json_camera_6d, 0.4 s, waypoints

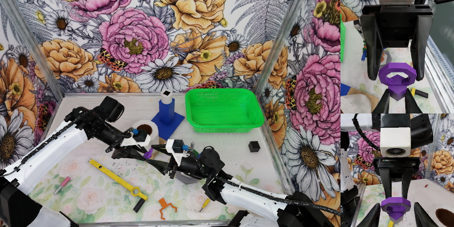R -58 133 681, -96 -27 7, 26 -75 61, 48. L -92 141 701, 75 55 36, -26 75 -61, 21. Camera 876, 0 -65 -76
{"right": {"position": [-0.058, 0.133, 0.681], "rotation": [0.116, -0.603, -0.790, 0.258, -0.749, 0.610], "gripper": 0.048}, "left": {"position": [-0.092, 0.141, 0.701], "rotation": [0.608, -0.364, -0.706, -0.257, 0.751, -0.608], "gripper": 0.021}}

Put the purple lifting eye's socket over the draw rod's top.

{"right": {"position": [-0.058, 0.133, 0.679], "rotation": [0.121, -0.599, -0.792, 0.257, -0.751, 0.608], "gripper": 0.045}, "left": {"position": [-0.092, 0.141, 0.701], "rotation": [0.607, -0.364, -0.706, -0.257, 0.751, -0.608], "gripper": 0.000}}
